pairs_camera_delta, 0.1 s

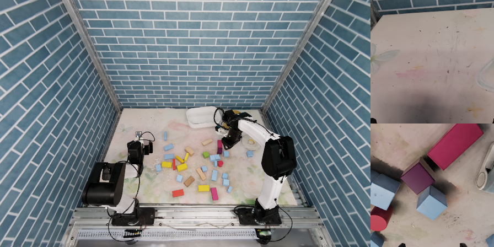R 256 134 904, 0 64 77, 78 -48 40, 43. L -265 112 925, -14 -44 89, 99 0 15, 94. Camera 884, 1 -64 -77

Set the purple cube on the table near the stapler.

R: position x=-14 y=-9 z=-2 rotation rx=+0.1 ry=-10.3 rz=-12.3 grip=+1 | L: position x=+0 y=+0 z=+0
